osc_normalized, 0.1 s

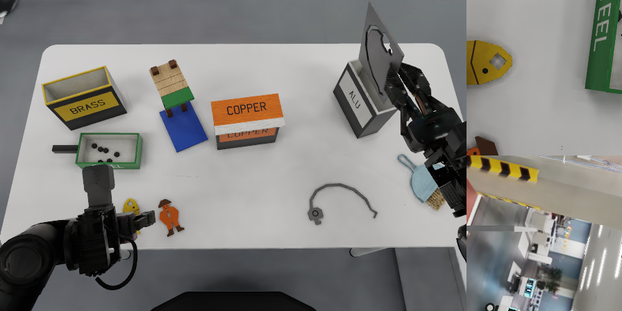R 546 -303 295, 95 31 0, 30 -92 24, 4. L 308 240 35, 36 3 -93, 14 -99 2, 61. Camera 145 8 848, 37 -1 -93, 0 -100 1

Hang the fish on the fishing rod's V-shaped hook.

[0.000, 0.000, 0.000, 0.000, 0.000, 0.000, 1.00, -0.003, 0.003, -0.002, -0.001, 0.000, 0.008, -0.30]
